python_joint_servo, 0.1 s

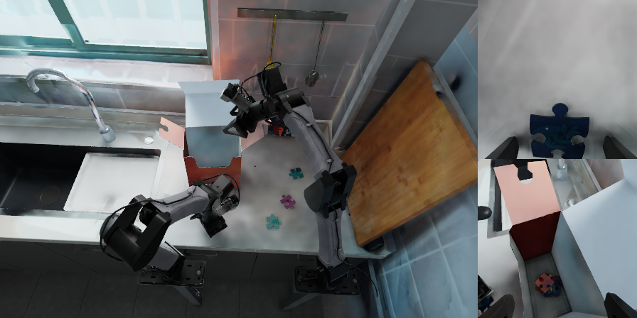R joints 28 122 136 -65 -38 -35, 407 85 295, 14 77 -62, 97 -22 -5, 78. L joints -35 80 38 -46 0 17, 167 140 14, 1 0 -100, -78 -63 -1, 72. Camera -171 42 967, 54 1 -84, 5 -100 2
right.servo_j([0.485, 2.131, 2.369, -1.135, -0.659, -0.606])
right.gripper.move(0.078)
left.servo_j([-0.611, 1.400, 0.657, -0.801, 0.007, 0.288])
left.gripper.move(0.072)

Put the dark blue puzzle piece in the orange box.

right.servo_j([0.293, 1.951, 2.198, -1.107, -1.092, -0.879])
right.gripper.move(0.079)
left.servo_j([-0.616, 1.450, 0.692, -0.811, 0.013, 0.283])
left.gripper.move(0.073)
